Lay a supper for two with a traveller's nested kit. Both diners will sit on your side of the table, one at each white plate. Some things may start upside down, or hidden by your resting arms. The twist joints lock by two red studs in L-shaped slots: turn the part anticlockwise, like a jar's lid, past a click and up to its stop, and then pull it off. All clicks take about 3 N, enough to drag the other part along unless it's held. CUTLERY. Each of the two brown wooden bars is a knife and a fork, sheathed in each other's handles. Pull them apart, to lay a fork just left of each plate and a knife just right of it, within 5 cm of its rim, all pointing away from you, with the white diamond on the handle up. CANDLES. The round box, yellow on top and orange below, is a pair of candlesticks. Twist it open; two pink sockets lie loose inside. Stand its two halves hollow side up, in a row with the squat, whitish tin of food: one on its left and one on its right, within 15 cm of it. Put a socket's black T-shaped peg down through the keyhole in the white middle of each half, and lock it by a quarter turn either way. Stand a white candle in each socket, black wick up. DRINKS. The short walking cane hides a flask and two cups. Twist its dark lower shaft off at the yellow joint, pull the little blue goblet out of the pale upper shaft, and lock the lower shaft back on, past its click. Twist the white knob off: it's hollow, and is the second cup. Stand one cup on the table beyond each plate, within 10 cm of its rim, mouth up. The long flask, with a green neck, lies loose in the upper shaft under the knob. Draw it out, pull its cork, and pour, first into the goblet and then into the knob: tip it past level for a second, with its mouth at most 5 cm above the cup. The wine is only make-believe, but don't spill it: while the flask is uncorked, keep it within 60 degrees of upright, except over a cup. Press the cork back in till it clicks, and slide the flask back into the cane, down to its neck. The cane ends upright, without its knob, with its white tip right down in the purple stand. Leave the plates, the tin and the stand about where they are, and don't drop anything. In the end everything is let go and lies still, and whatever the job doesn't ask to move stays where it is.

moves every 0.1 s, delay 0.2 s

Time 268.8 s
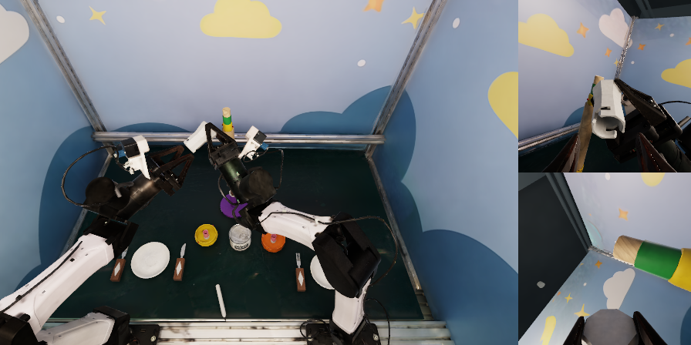C550 R473610380450444566482581555045 L461617367569470566562476425056

L508491509
L507491509
L505493507
L502493506
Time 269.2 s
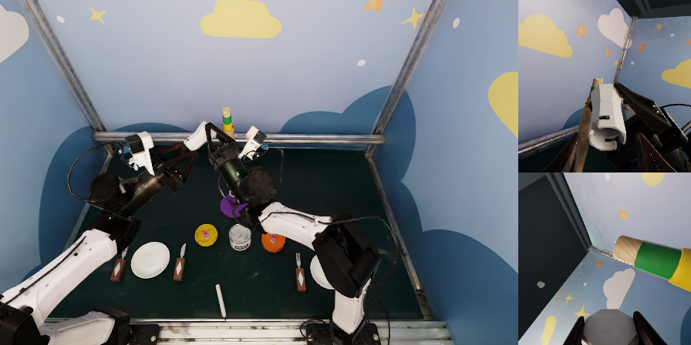C550 R473610380450444566482581555045 L463617369569470566562476425056

L502494504
L501494504
L501494504
L501494504
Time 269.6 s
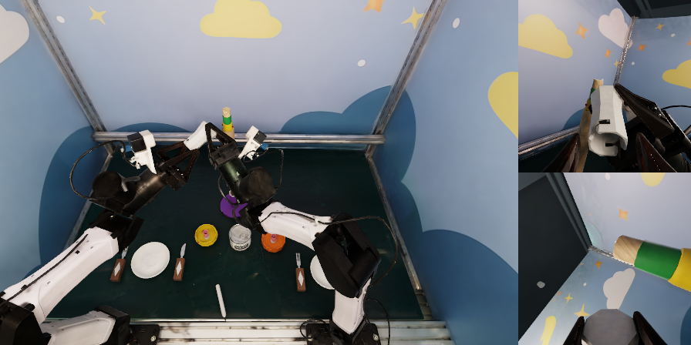C550 R473610380450444566482581555045 L464616369569470566562476425056

L501495503
L501499502
L501502502
L501502501
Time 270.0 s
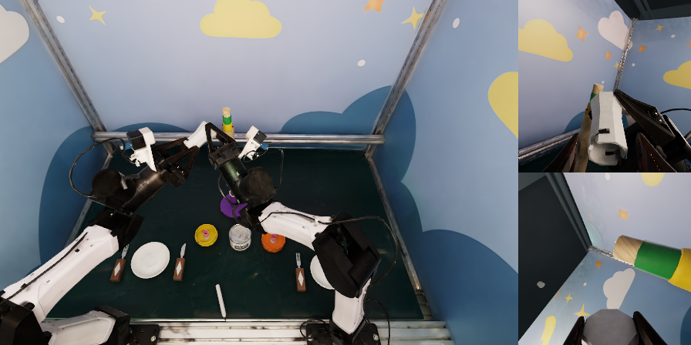C550 R473610380450444566482581555045 L464614370568470566563478425056

hold
hold
hold
L500498499
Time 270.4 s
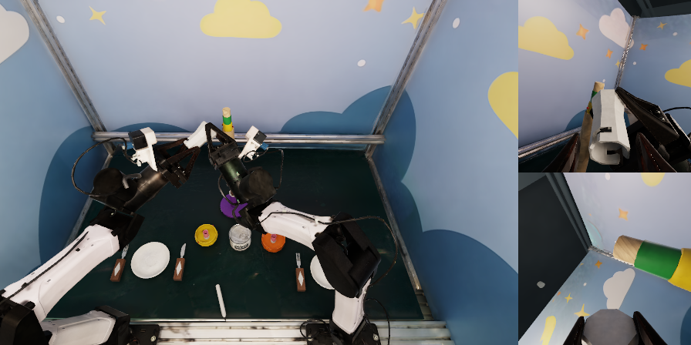C550 R473610380450444566482581555045 L464615371568471567563478426056

hold
L500499499500501499493
L500499499500500499493
L500499499500500499486
L499499500500500499486
L499499500500500499486
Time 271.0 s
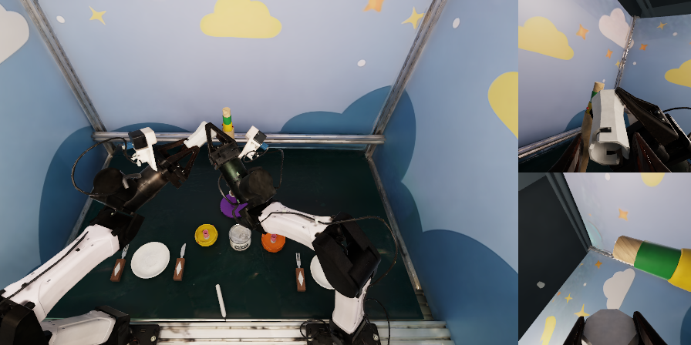C550 R473610380450444566482581555045 L464615371568471567563478426045

L499499500500500499486
L499499499501501499486
L499499500501501499493
L499499499501501500493
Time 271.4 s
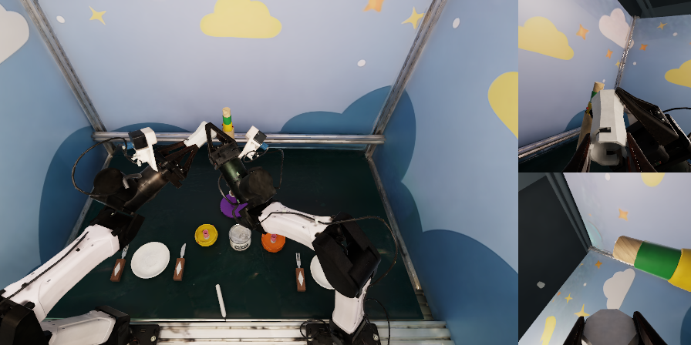C550 R473610380450444566482581555045 L464615371568471567563478426033

L501499499501501500493
hold
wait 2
R500500500500500500522
R500500500500500500522
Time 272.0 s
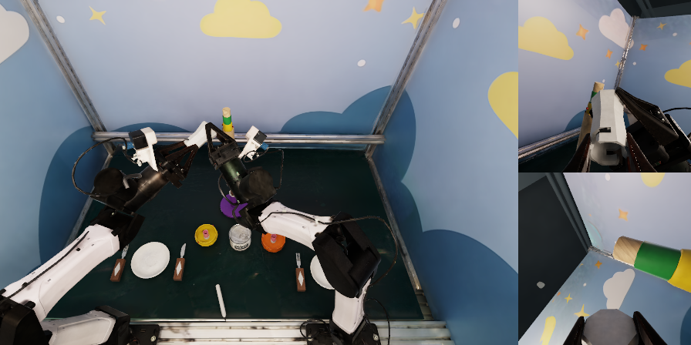C550 R473610381451444566482581555045 L464615371568470567563478426033

R500500500500500500516
hold
L499502501
L499502501
